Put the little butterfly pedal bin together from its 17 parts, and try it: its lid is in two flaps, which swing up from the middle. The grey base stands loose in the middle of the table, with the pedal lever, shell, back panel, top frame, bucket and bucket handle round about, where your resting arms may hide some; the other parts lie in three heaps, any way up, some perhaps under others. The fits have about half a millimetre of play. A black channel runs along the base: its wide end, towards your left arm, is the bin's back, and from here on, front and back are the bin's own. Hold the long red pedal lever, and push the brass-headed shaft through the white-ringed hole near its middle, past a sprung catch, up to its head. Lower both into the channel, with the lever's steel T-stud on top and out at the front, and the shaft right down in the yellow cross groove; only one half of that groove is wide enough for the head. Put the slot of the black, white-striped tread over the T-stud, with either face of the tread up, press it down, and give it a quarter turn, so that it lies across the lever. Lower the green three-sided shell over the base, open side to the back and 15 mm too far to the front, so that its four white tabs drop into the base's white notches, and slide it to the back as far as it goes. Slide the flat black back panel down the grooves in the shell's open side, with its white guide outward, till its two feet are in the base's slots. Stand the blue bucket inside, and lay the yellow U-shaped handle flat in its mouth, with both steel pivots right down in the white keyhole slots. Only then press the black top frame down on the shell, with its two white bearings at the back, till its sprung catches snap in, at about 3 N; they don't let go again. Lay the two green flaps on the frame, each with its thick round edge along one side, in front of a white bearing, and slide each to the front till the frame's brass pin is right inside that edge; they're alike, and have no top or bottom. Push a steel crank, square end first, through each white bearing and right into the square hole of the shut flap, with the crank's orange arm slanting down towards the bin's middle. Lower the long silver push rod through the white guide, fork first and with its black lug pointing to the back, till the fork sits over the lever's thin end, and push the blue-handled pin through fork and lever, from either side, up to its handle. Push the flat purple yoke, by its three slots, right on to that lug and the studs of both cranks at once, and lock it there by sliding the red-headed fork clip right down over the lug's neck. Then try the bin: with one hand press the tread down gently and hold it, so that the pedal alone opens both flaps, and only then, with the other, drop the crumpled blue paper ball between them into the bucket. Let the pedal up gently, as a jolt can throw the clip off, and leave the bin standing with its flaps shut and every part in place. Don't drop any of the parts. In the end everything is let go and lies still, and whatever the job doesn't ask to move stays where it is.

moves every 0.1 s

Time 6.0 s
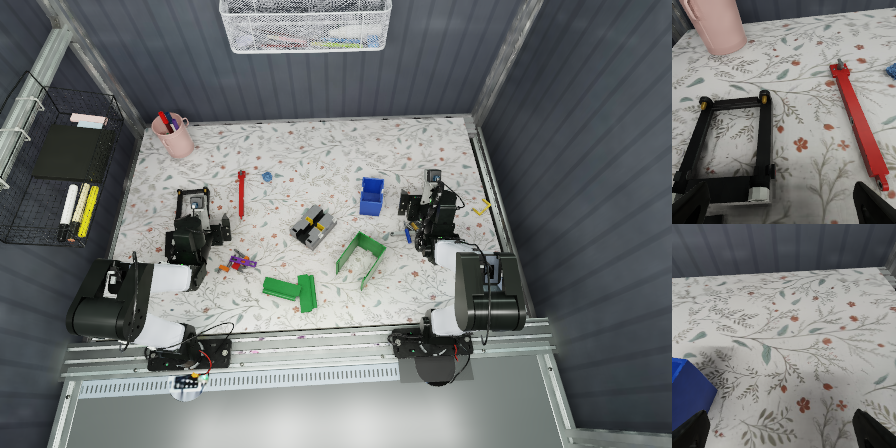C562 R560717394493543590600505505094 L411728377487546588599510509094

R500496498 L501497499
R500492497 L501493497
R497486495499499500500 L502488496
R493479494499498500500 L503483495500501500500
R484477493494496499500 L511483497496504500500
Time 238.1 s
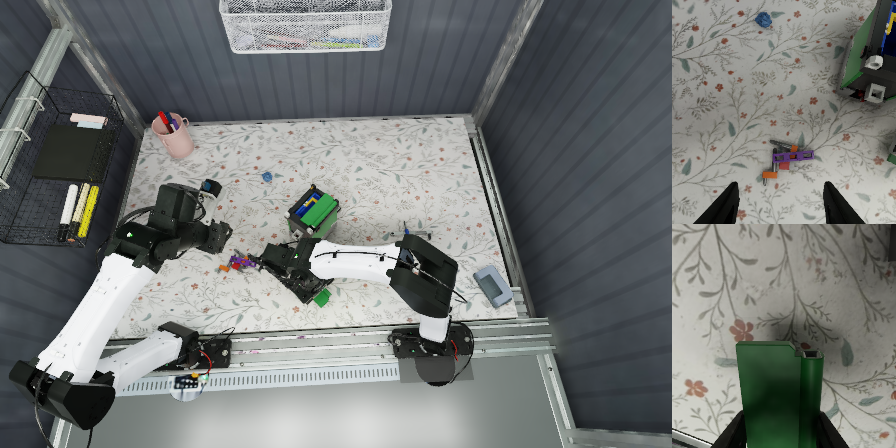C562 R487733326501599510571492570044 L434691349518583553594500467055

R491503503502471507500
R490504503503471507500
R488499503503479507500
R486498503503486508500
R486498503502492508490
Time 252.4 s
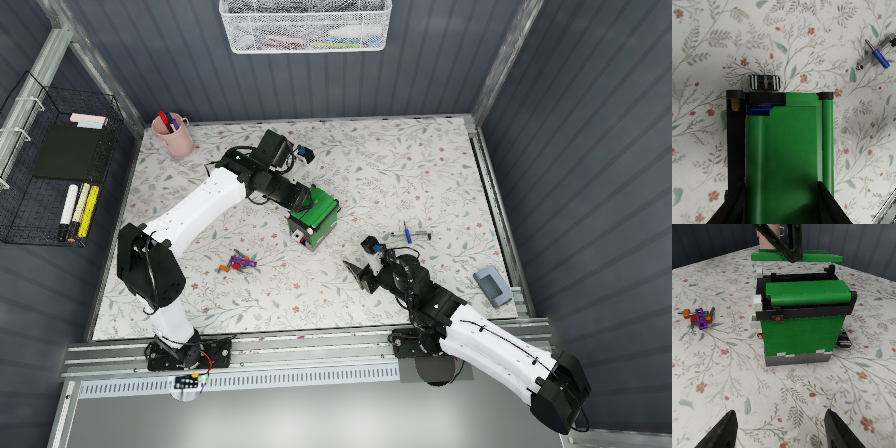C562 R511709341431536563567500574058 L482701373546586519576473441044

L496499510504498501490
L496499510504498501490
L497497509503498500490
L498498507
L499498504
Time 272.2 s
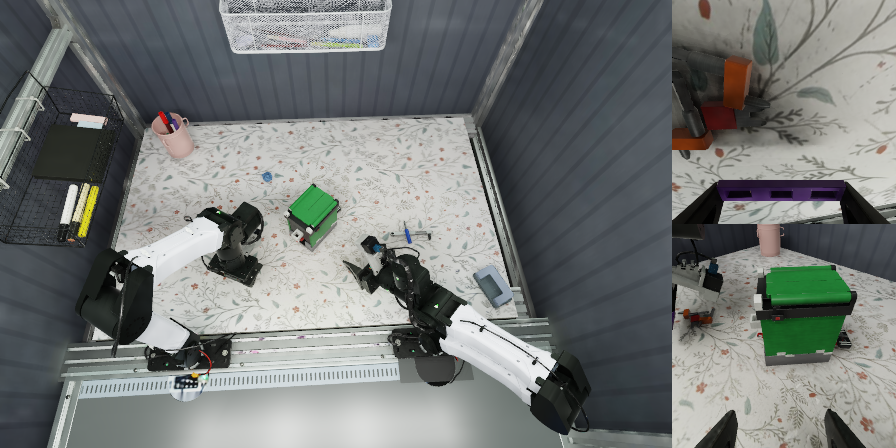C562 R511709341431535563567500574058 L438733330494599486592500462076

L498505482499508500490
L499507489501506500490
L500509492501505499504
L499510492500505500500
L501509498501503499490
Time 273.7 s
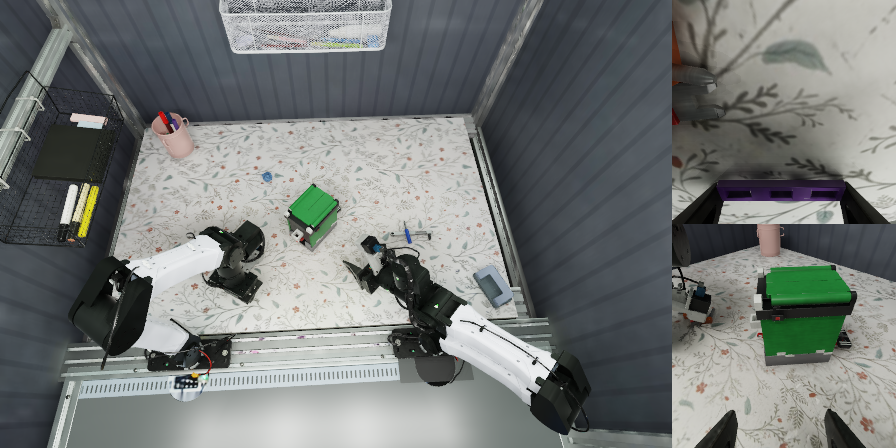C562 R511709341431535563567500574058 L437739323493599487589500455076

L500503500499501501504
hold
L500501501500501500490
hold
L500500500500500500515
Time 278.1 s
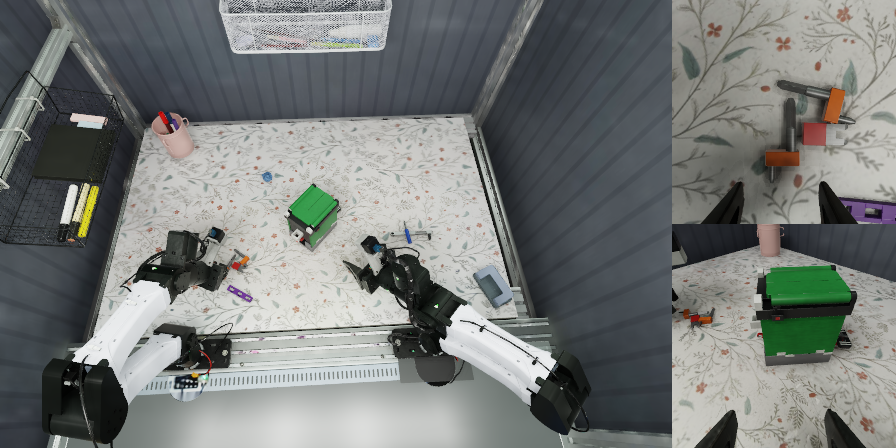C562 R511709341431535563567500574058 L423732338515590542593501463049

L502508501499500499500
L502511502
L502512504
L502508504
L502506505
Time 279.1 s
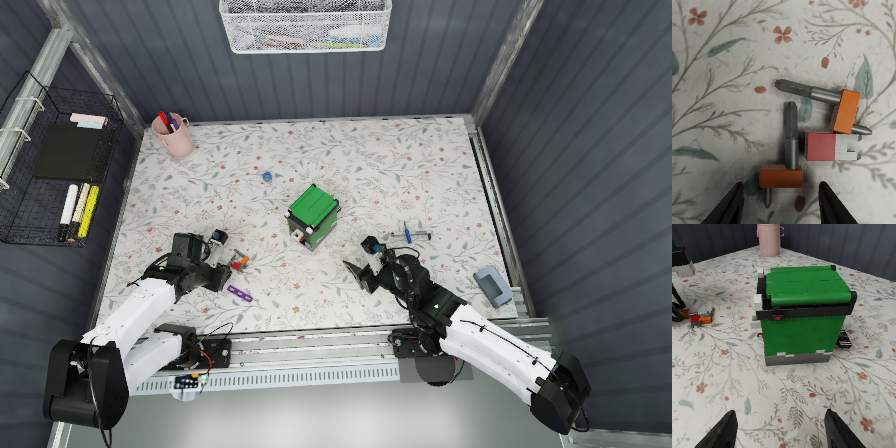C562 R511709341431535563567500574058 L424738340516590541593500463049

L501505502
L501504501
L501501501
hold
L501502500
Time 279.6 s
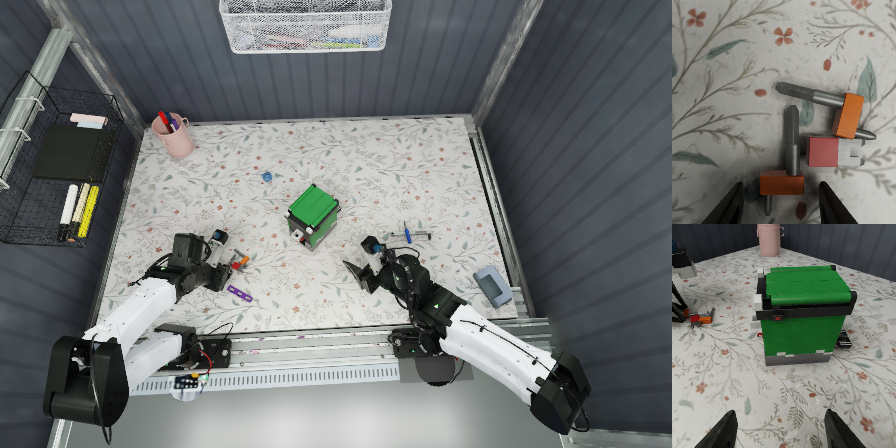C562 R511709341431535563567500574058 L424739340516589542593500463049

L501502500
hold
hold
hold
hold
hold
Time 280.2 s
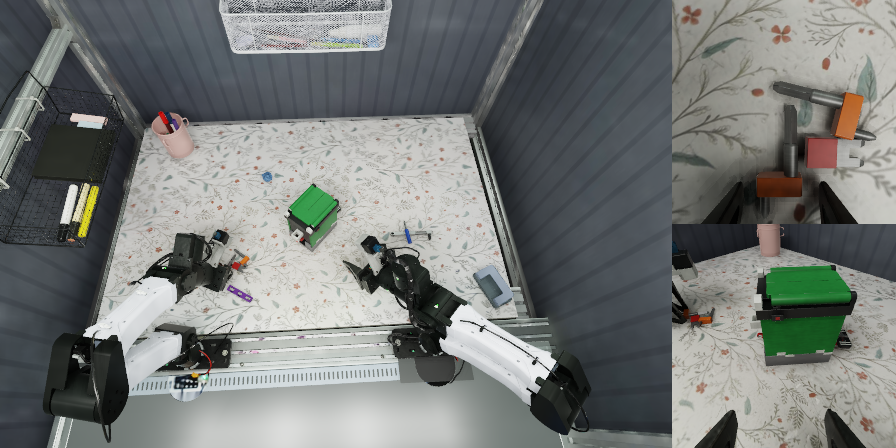C562 R511709341431535563567500574058 L424740340516590541593500463049

L499500500500500500471
L499500500500500500471
L499500500500500500484
L499500500500500500493
L500500500500500500493
L500500500500500500493
L500493500
L500486500
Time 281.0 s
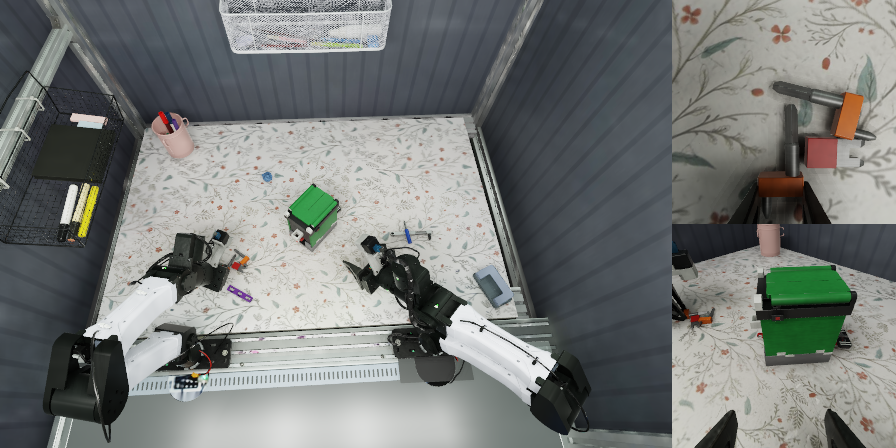C562 R511709341431535563567500574058 L424740340516590540593500463027

L505477501499501498490
L509468504500501496490
L524463507498503490490
L537462505495505484490
L547463503492506479490
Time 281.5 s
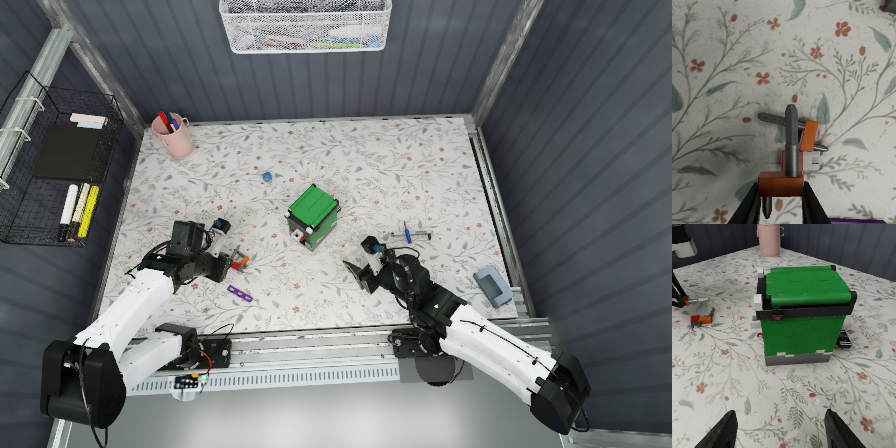C562 R511709341431535563567500574058 L431728344526588540591492460027

L550465500490506477490
L551467497489507477490
L552467495488507477490
L551469494487507477490
L549470493487507478490
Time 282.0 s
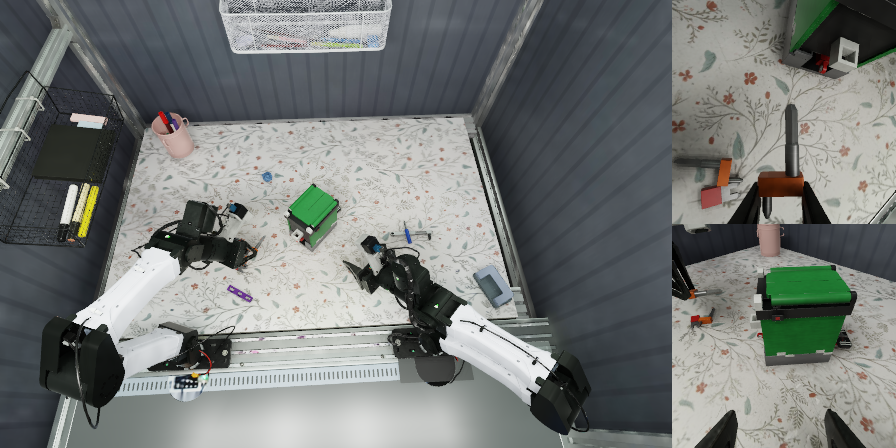C562 R511709341431535563567500574058 L449717345551581527582464455027

L536478493489505483490
L536479492489506483490
L536480491488506483490
L533481493490506485490
L531481495492506486490
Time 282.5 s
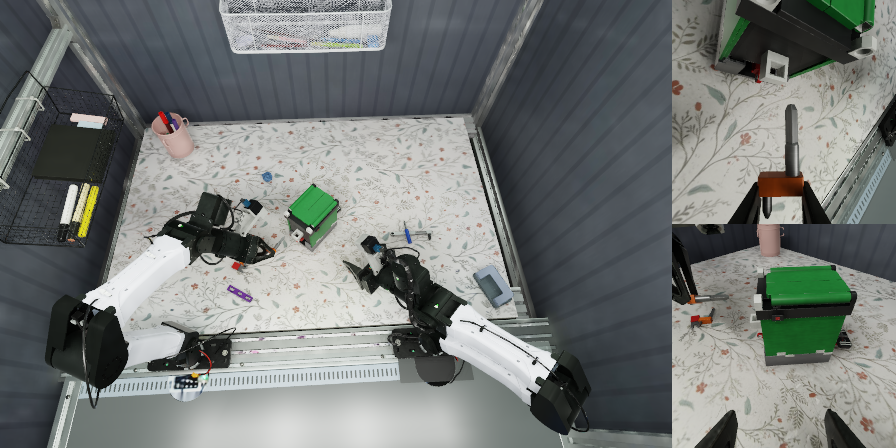C562 R511709341431535563567500574058 L461713343566574513571444456027

L528480496493505487490
L527481497494505488490
L524482498495505489490
L520484499496504490490
L517487501498503492490
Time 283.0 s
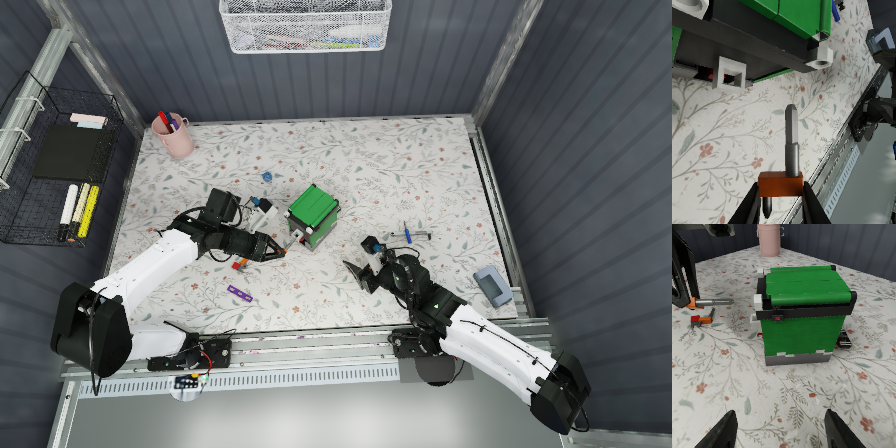C562 R511709341431535563567500574058 L468711342574568504563434458027

L515489502499503493490
L515491504499503494490
L515492505499503494490
L515492506499503494490
L512490505500502495490
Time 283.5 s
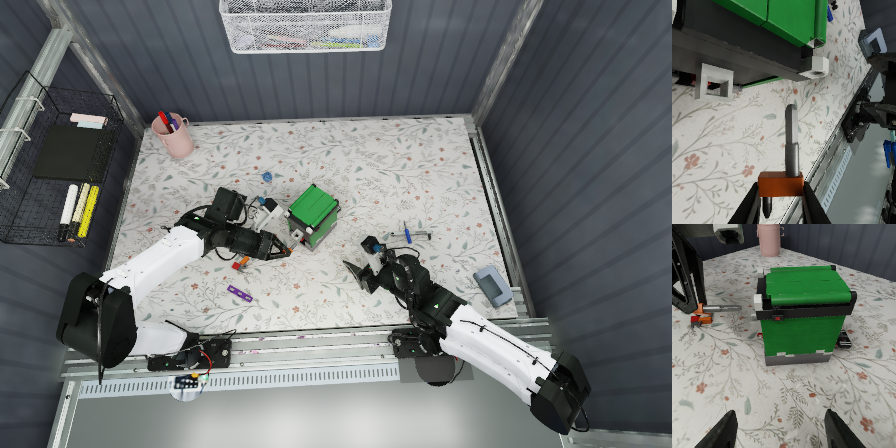C562 R511709341431535563567500574058 L471712342576565501560431460027

L510489504501502495490
L508488502502502496490
L507489502502502496490
L506489502501502497490
L506489502501502497490
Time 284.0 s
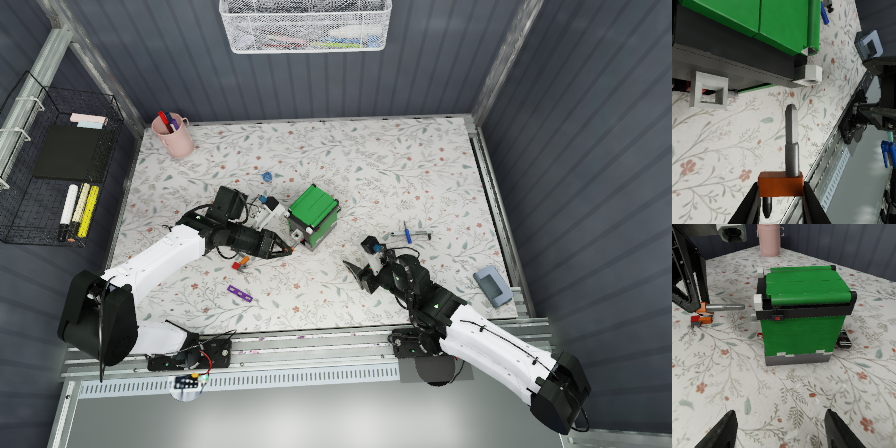C562 R511709341431535563567500574058 L472710343577564501559430459027

L505491501501501497490
L503496499
L501500498
hold
hold
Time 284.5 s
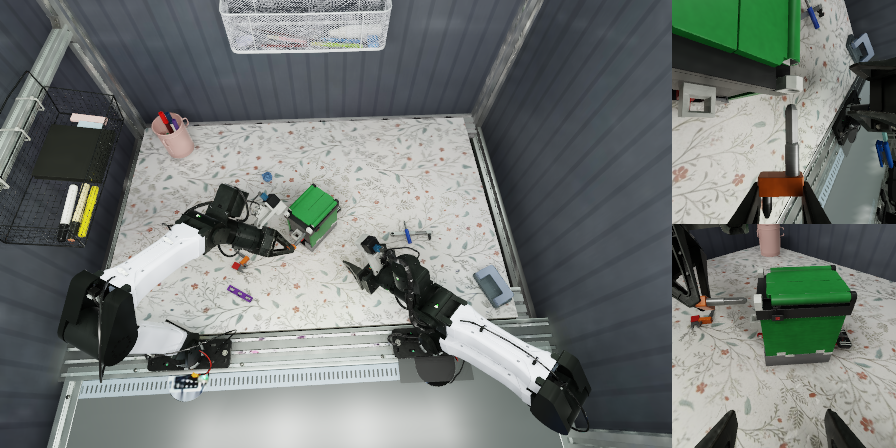C562 R511709341431535563567500574058 L474709343578562501557429458027

hold
L501502501
L503502504501501499490
L504503505
L504503505
L502501503
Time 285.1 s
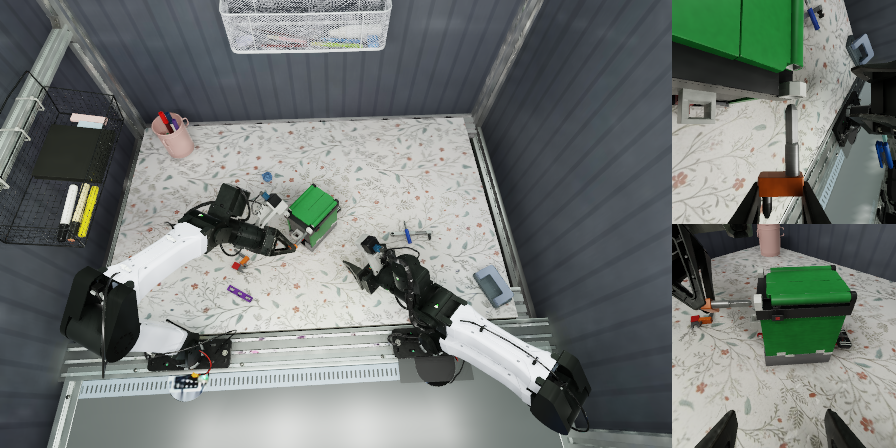C562 R511709341431535563567500574058 L474710344579562500556429458027

L502499503
L501499502
L501499502
L501499502
L501499502
L501499502
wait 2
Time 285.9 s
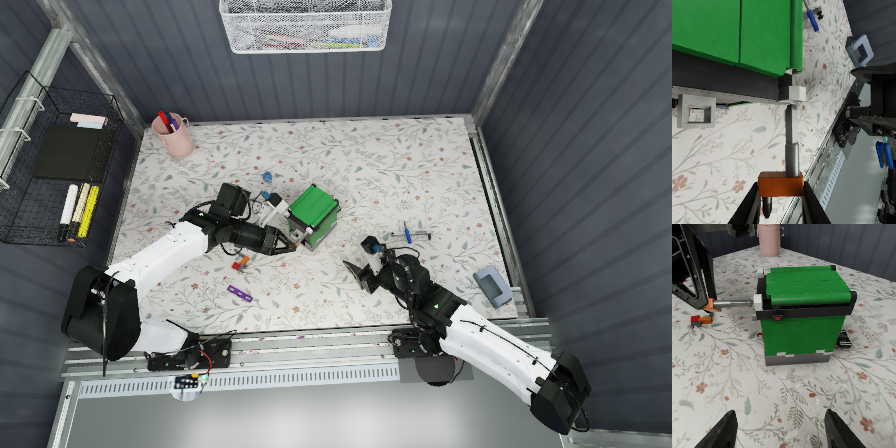C562 R511709341431535563567500574058 L475709345579562501556429457027

hold
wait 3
L501500501
L502500502
L503500503
L503499503
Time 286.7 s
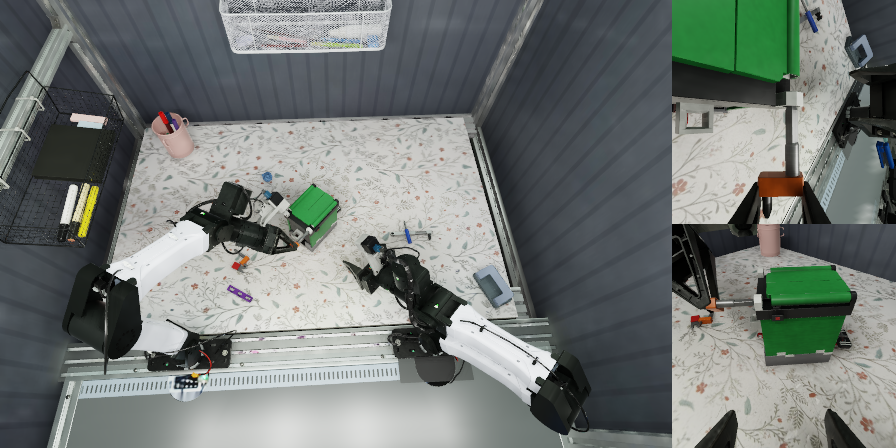C562 R511709341431535563567500574058 L476709345579561500555429456027

L502500502
hold
hold
hold
L502500504499499500508
L505500507
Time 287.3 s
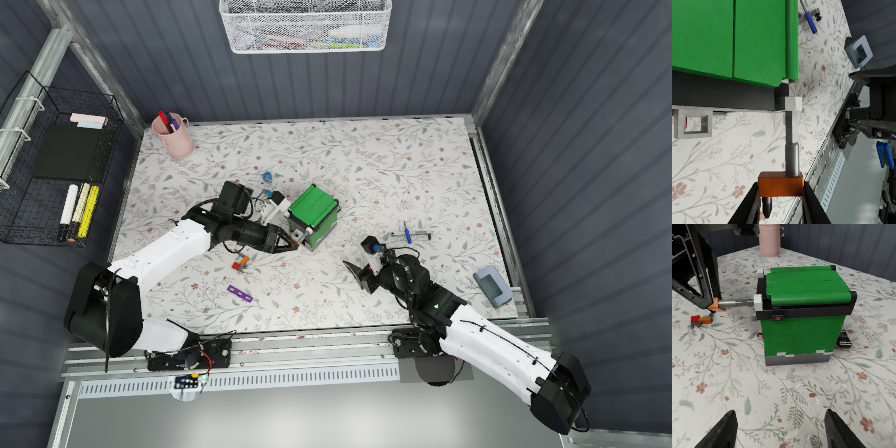C562 R511709341431535563567500574058 L476709346579561500555429456027

L507500510
L508500510
L507500509
L507500509
L504500507
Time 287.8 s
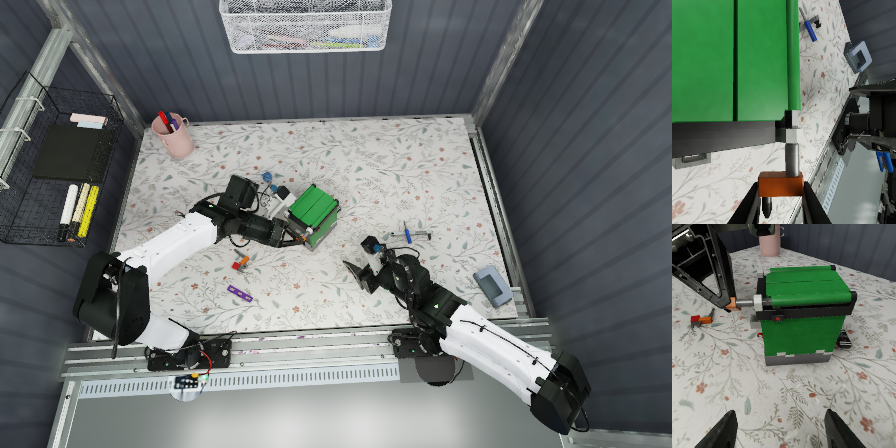C562 R511709341431535563567500574058 L479709350579561500555429456027

L504500507
L504500507
L505500507
L505500507
L505500507
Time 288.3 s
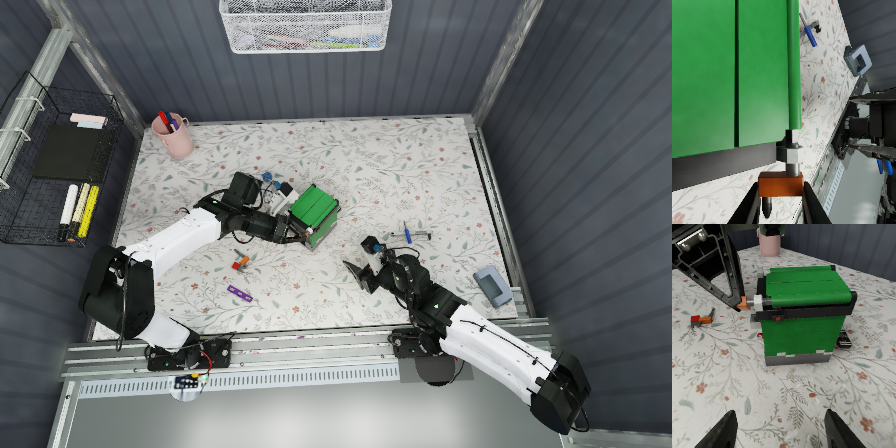C562 R511709341431535563567500574058 L481709352579561500555428457027

L505500507
L503500505
L502500503
hold
hold
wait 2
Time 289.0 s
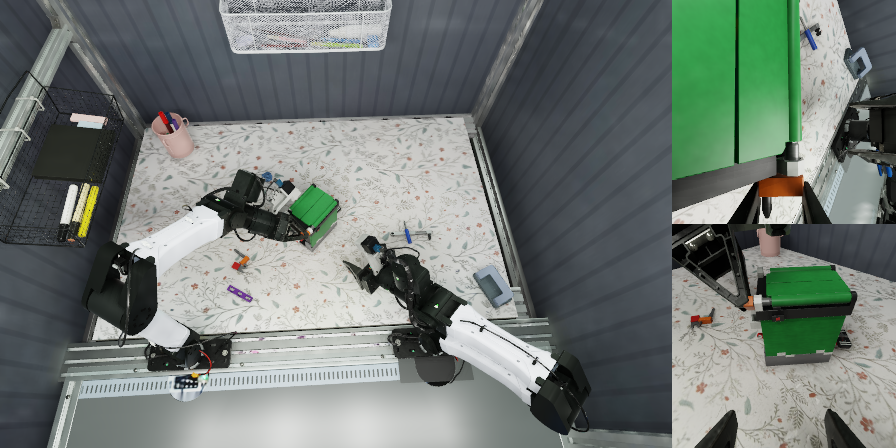C562 R511709341431535563567500574058 L482709353579561500555428457027

hold
hold
hold
hold
L499500501501500500515
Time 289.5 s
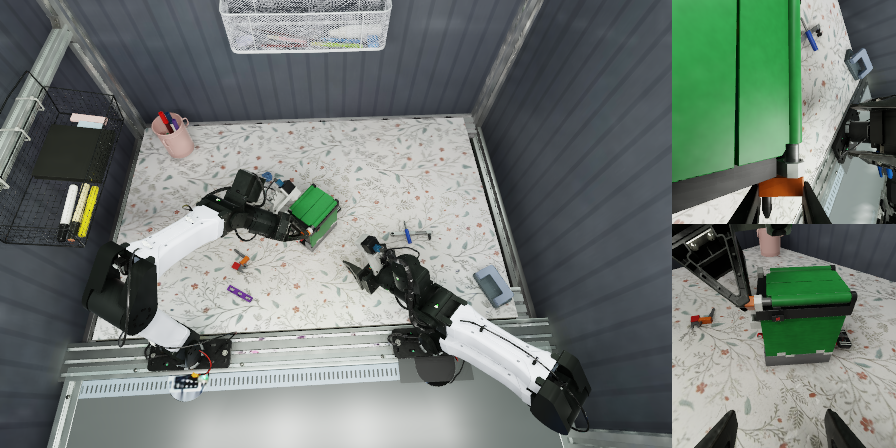C562 R511709341431535563567500574058 L482709354579561500555429457030

L499500501501500500515
L499500500501500500510
L498501500
L498502499
L498502499
L490496500
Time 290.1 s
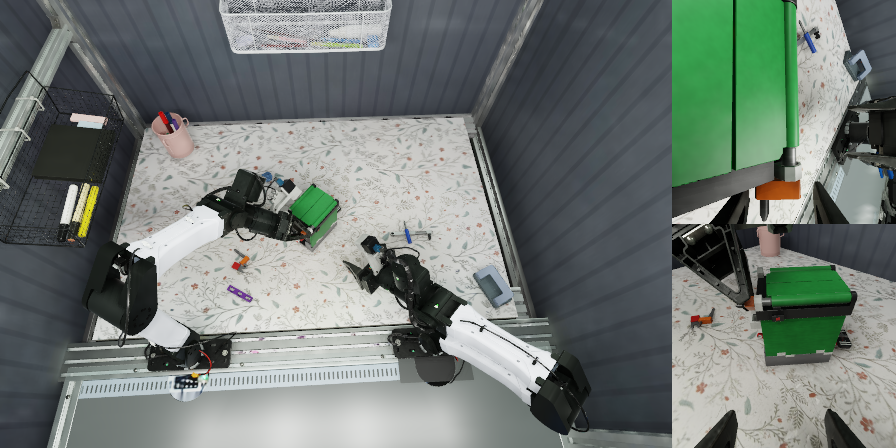C562 R511709341431535563567500574058 L482709354579561501555429456042

L482491501
L476489500496497503500
L472487501493494504500
L474492499489490507500
L476499498486487510500
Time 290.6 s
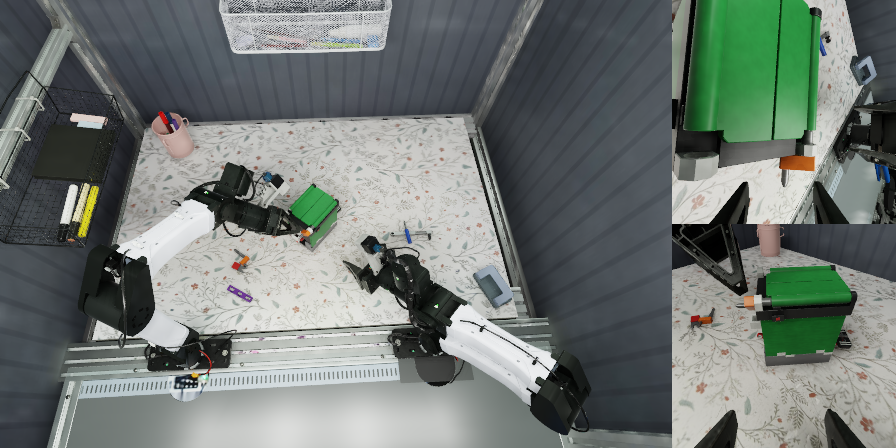C562 R511709341431535563567500574058 L475707356576564502561429464042

L477507497484484512500
L476510498483482514500
L475511500483480514500
L474510501483479515500
L474511501484479515500
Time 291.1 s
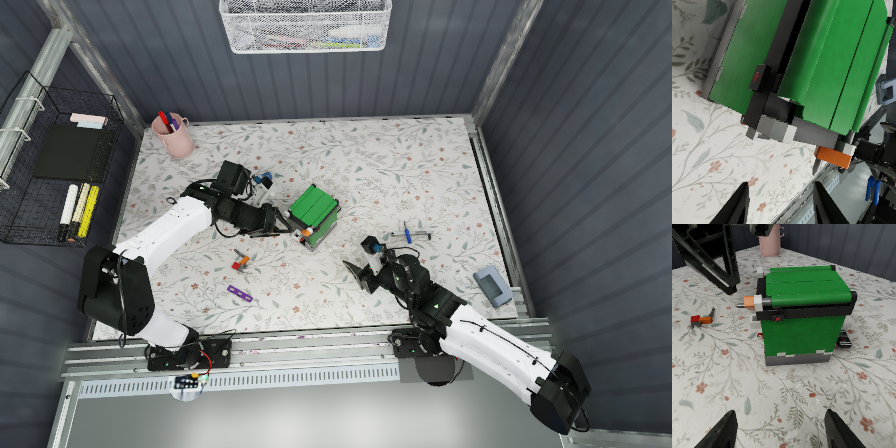C562 R511709341431535563567500574058 L469710356566575504575435489042

L473512500483478515500
L471515498483478516500
L470516498483477516500
L470518497483477517500
L469519496483477517500
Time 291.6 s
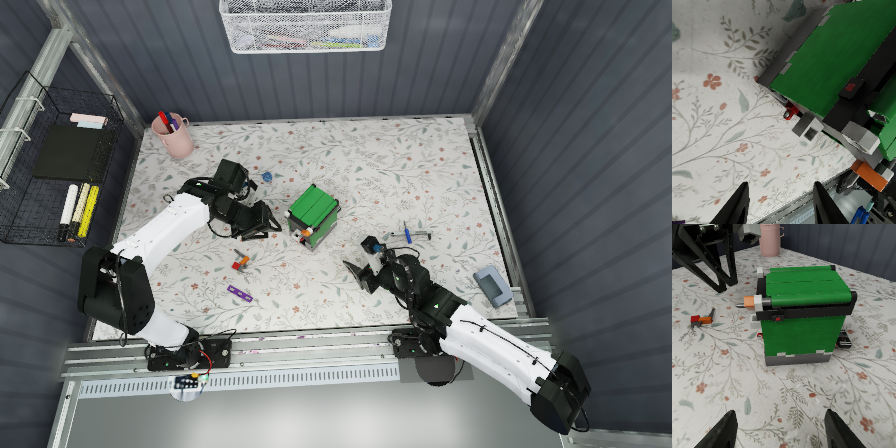C562 R511709341431535563567500574058 L461713357552585506583448518042

L468521496484477517500
L467522495484476517500
L466522494485476517500
L466523493485476518500
L465523491486476518500
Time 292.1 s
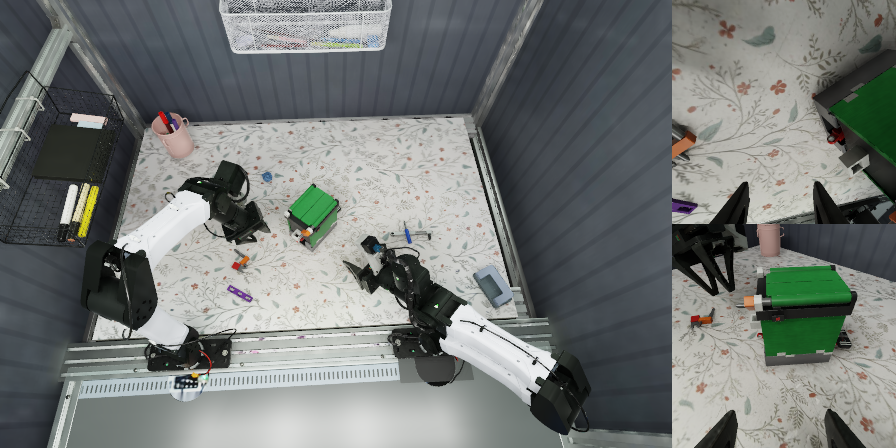C562 R511709341431535563567500574058 L453719358536593505583465545042

L464524489486475519500
L462523488487475519500
L461524486487475519500
L468521484488481516500
L470519483488483515500
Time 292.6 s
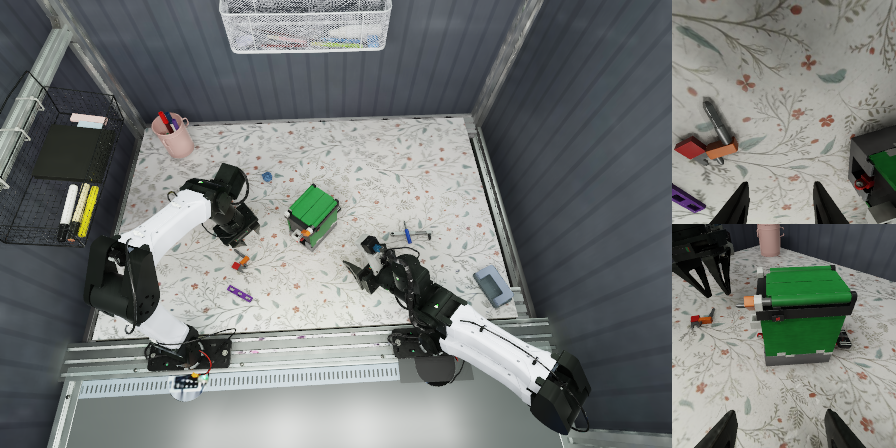C562 R511709341431535563567500574058 L444724358521598505573481566042

L471517482489485514500
L471517482489485514500
L474515482490487513500
L477516482490489511500
L480517482491492509500
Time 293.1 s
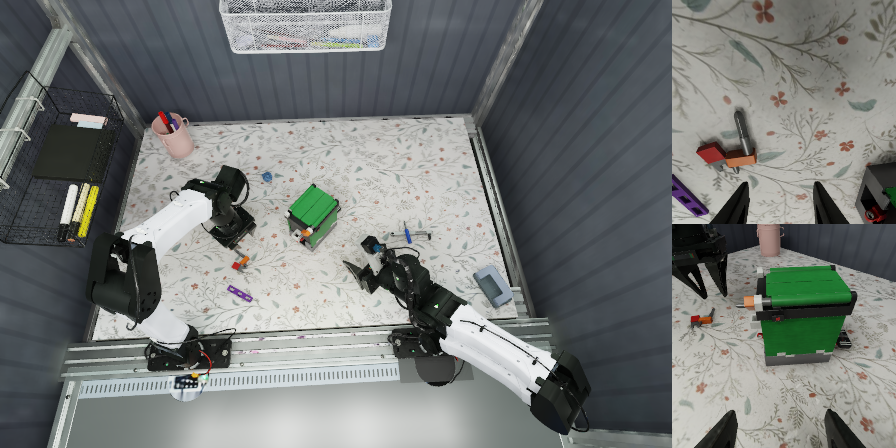C562 R511709341431535563567500574058 L440727357512599503566489575042

L481518482491493508500
L482518484492494508500
L484517486493494508500
L485514487494495507500
L487511488494495506500
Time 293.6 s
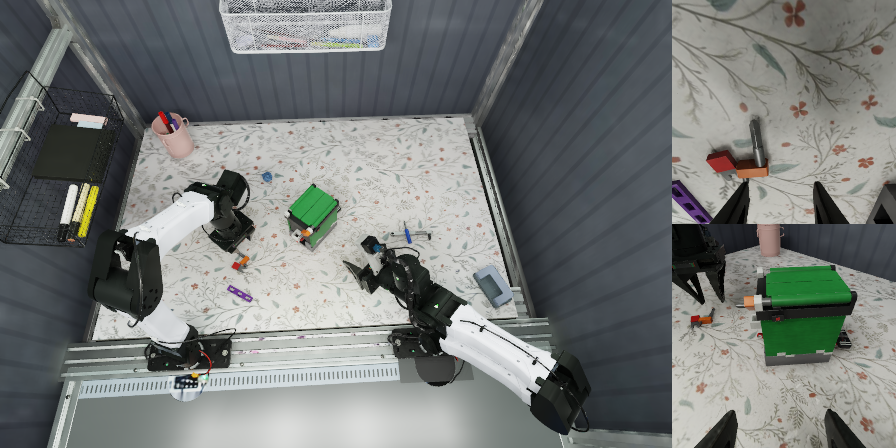C562 R511709341431535563567500574058 L438730356509600500562494578042

L488509488494496505500
L488508488494497505500
L488508488494497505500
L488508488495497505500
L489507488495498505500
